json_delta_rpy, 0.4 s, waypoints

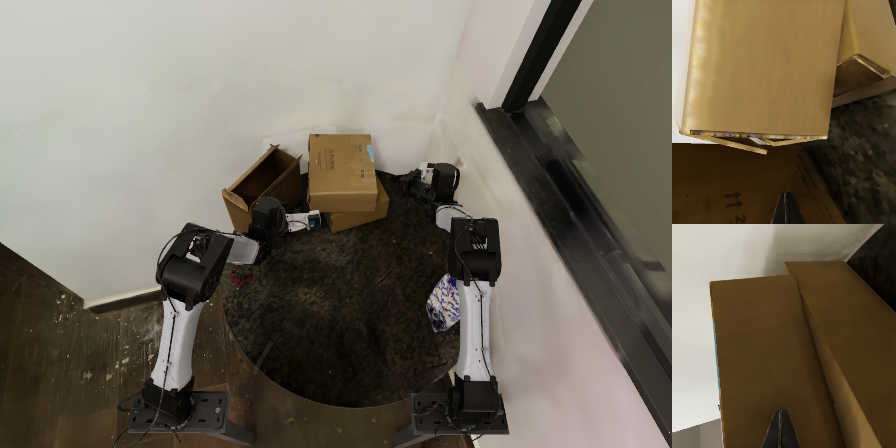R 642 -197 154, 64 71 -28, -24 -16 -96, 0. L 534 82 140, 79 -40 -46, -56 -18 -81, 0. Camera -116 -15 1114, 53 -2 -85, 0 -100 2

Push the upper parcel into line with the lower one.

{"right": {"position": {"x": 1.4, "y": 4.6, "z": -1.7}, "rotation": {"roll": 0.2, "pitch": -1.1, "yaw": 0.6}}, "left": {"position": {"x": 9.0, "y": -1.2, "z": 15.6}, "rotation": {"roll": -1.7, "pitch": -3.2, "yaw": -0.8}}}
